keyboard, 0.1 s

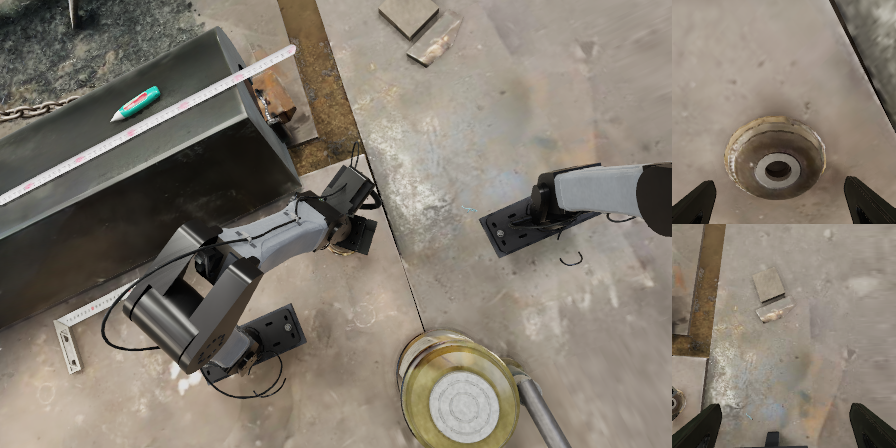R 200 440 387, -17 88 45, 93 -1 37, 92. L -108 812 105, 4 100 5, 95 -2 -32, 91. Camera 855, -15 98 14, 99 15 0

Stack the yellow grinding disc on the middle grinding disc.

L> a3 r22 s8
